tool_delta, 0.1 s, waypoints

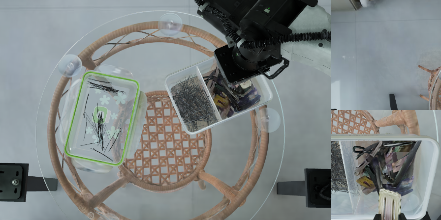R 138 725 224, 0 100 1, 92 -1 40, 16. L -444 540 291, 2 89 46, 100 -1 -2, 94. Camera 854, -1 98 20, 100 1 0

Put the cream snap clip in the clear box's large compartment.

R500499499501499500484 L500500500
